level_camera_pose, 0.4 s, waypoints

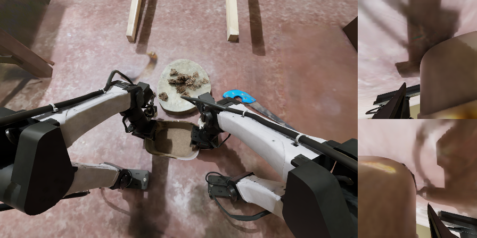R 58 554 69, -30 91 -30, 95 24 -19, 40. L -143 549 103, 13 92 -37, 96 -21 -19, 39. Camera 599, -3 95 32, 100 3 0
R514638267470591470595524481040 L464637276513592463596479481039

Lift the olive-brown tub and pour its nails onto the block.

R515636267471592473595525481040 L465635276516592465596477482040
